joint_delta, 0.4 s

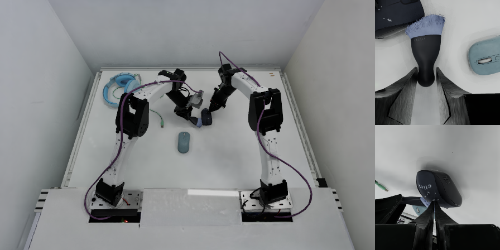R joints 13 140 117 -61 -26 39, 426 -97 46, -3 44 -90, -40 -83 -39, 0. L joints -27 144 124 -69 43 83, 391 6 49, -30 -62 -73, -93 37 7, 25. Camera -110 13 856, 49 0 -87, 0 -100 0

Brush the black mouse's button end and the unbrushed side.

R503495507484499503500 L509480571358515538475
